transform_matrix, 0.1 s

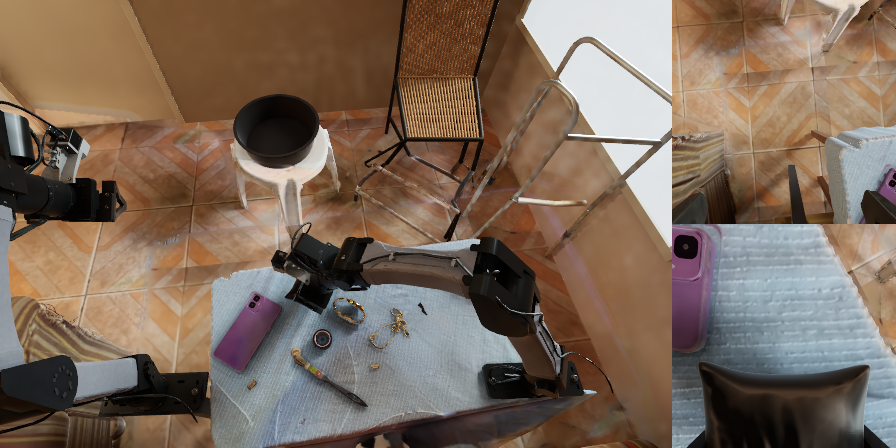R 209 74 37, 16 36 -92, 91 -41 0, 71. L 276 443 300, 46 0 -89, 0 -100 0, 92. Camera -103 27 851, 51 -2 -86, -3 -100 1
right matrix: 0.372 0.914 0.161 0.209 0.840 -0.406 0.360 0.074 0.395 0.001 -0.919 0.037; gripper: 0.071
left matrix: 0.888 -0.005 0.459 0.276 -0.004 -1.000 -0.003 0.443 0.459 0.001 -0.888 0.300; gripper: 0.092

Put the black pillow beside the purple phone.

right matrix: 0.370 0.915 0.163 0.209 0.839 -0.404 0.365 0.076 0.399 0.001 -0.917 0.037; gripper: 0.067
left matrix: 0.888 -0.005 0.459 0.276 -0.004 -1.000 -0.003 0.442 0.459 0.001 -0.888 0.300
